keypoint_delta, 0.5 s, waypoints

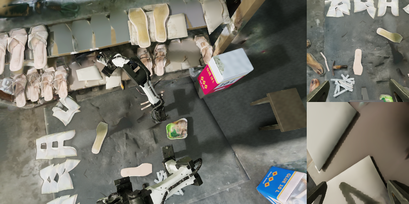R -334 1058 508, -47 88 5, 44 18 88, 94. L -154 780 -238, -47 88 -9, -19 0 98, 94. Camera 1294, 0 97 24, 100 0 0

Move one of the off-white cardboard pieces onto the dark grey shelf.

R494460502481485506470484511
